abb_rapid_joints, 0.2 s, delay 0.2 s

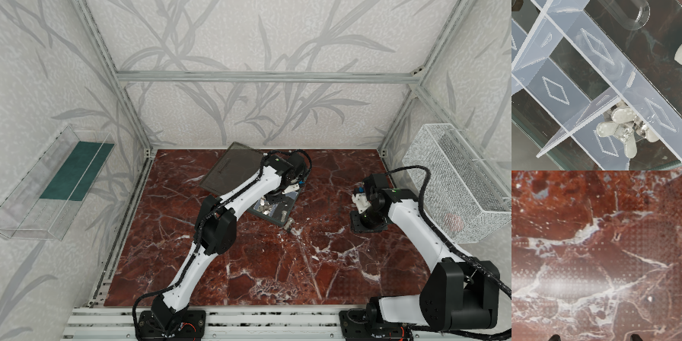R joints 2 80 60 -61 0 0, 263 -294 116, 17 2 -99, 5 -100 -1, 39. L joints -44 138 134 -76 -19 31, 404 2 106, 33 14 -93, -89 -28 -36, 15. Camera -117 51 886, 63 0 -77, 0 -100 0
T_ROB_R: MoveAbsJ [1.9,79.5,59.7,-60.5,-0.5,-0.4], vmax, fine, tool0;
T_ROB_R: g_MoveTo 38.8;
T_ROB_L: MoveAbsJ [-43.8,138.1,133.5,-76.3,-19.3,30.6], vmax, fine, tool0;
T_ROB_L: g_MoveTo 14.6;

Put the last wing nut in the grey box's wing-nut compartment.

T_ROB_R: g_MoveTo 39.3;
T_ROB_L: MoveAbsJ [-40.7,131.6,124.2,-70.9,-11.7,0.9], vmax, fine, tool0;
T_ROB_L: g_MoveTo 0.0;
